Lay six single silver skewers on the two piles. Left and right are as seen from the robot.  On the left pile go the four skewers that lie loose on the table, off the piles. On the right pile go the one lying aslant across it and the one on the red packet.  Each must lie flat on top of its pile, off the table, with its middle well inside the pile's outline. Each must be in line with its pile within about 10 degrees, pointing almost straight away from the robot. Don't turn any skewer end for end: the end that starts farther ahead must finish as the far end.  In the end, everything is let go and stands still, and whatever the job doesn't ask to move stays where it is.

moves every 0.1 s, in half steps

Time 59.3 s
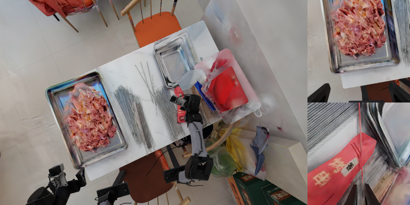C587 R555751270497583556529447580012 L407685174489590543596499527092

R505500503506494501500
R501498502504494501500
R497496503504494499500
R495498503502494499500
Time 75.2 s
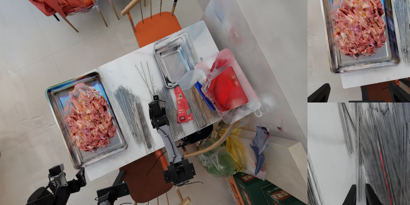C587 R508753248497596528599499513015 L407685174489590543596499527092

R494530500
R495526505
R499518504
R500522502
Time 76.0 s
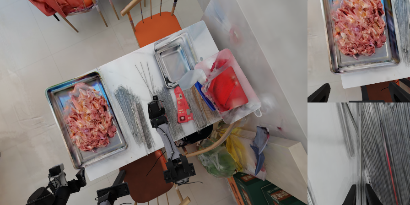C587 R507758249497596528599499512015 L407685174489590543596499527092

R500518500
R500516500
R500514500
R500512500
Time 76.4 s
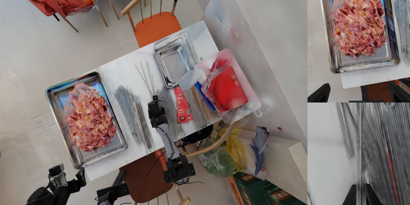C587 R507759249497596528599499512015 L407685174489590543596499527092

R500512498
R500512498
R500510498
R500504502
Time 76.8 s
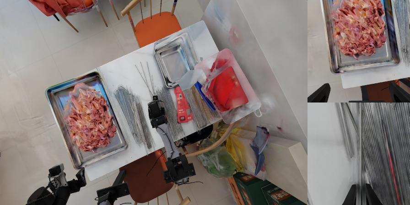C587 R507760249497596529599500512015 L407685174489590543596499527092

R500504498
R501504496
R501504494
R501504494
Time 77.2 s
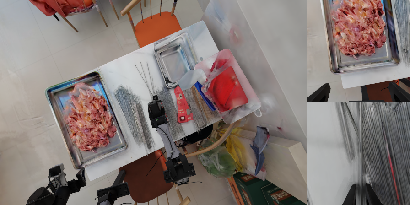C587 R507760250496595530599500512015 L407685174489590543596499527092

R501504494
R501504494
R501504494
R501504494
R501504494
R501504496496500499494
R500504500496500499494
R500502500496500499493
R502502500498502500494
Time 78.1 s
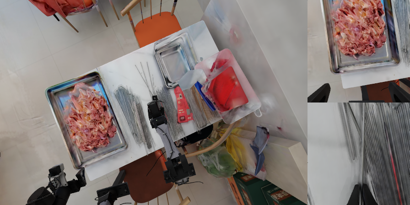C587 R506760249496595530599500513005 L407685174489590543596499527092

R504502501498502500495
R506502501
R506486501
R506470500
R506450501498500500504
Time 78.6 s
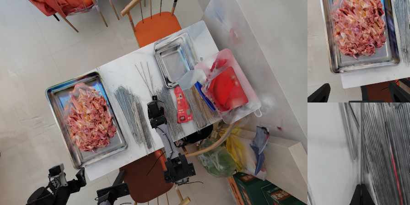C587 R506759249496595530599500512002 L407685174489590543596499527092

R505432503
R502434507
R500440510
R499444514505500503500
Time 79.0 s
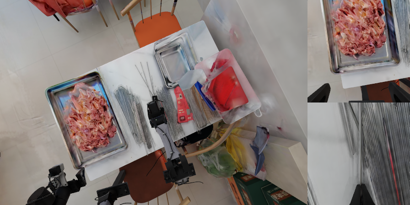C587 R507758248498596526599499513002 L407685174489590543596499527092

R499446514507500504500
R497446514507500504500
R496448516509500504500
R496450516509500504500
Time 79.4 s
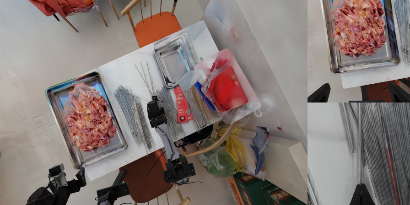C587 R507756248498597526599499513002 L407685174489590543596499527092

R494458517509500504500
R494472515507500504500
R498492508
hold
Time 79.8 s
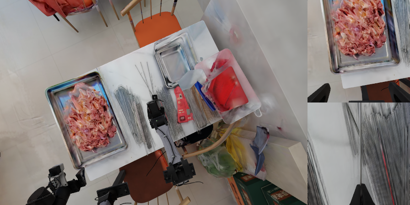C587 R506751249497596529599500512002 L407685174489590543596499527092

R500504500
R500504500
R500504500
R500504500
R500504500
R500504500
R500504500
R500504500
R500504500
R483490484500496500500
R467474467500492500500
R451464449502488500500
R438458433500484500500
R438464427498486500500
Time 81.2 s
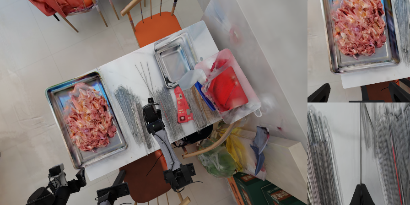C587 R499745244493595531598501519002 L407685174489590543596499527092

R442480426497486497500
R447496423495488497500
R449502423495488495500
R447502425497488495500
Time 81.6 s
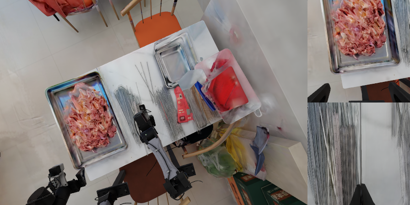C587 R488743234490595530596502528002 L407685174489590543596499527092

R446500427499488496500
R449498430501488494500
R451504432503488495500
R453510439503488495500
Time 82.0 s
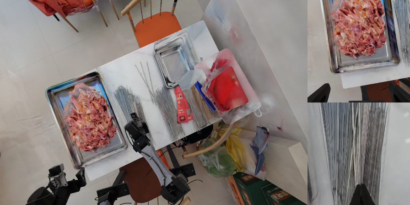C587 R478744222487595527593502537002 L407685174489590543596499527092

R466512454505492497500
R474520471507496498500
R482526483507500498500
R484524490506502500500
